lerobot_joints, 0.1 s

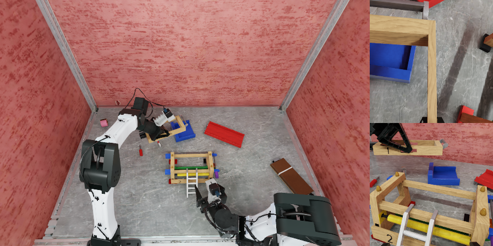R joints 77 94 15 68 57 9, 204 -37 128, 93 34 -11, 35 -94 1, 66. L joints -10 118 97 -46 39 44, 450 120 135, 18 -67 -72, -90 -41 16, 7. Camera -101 51 885, 63 -2 -77, -1 -100 1
{"right_j1.pos": 77.4, "right_j2.pos": 93.7, "right_j3.pos": 14.9, "right_j4.pos": 67.6, "right_j5.pos": 57.0, "right_j6.pos": 8.9, "right_grip.pos": 69, "left_j1.pos": -9.7, "left_j2.pos": 118.3, "left_j3.pos": 97.1, "left_j4.pos": -46.0, "left_j5.pos": 39.4, "left_j6.pos": 44.1, "left_grip.pos": 7}

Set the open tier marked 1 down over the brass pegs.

{"right_j1.pos": 77.4, "right_j2.pos": 93.7, "right_j3.pos": 14.9, "right_j4.pos": 67.6, "right_j5.pos": 57.0, "right_j6.pos": 8.9, "right_grip.pos": 70, "left_j1.pos": -13.0, "left_j2.pos": 112.3, "left_j3.pos": 93.0, "left_j4.pos": -44.9, "left_j5.pos": 40.4, "left_j6.pos": 44.5, "left_grip.pos": 0}
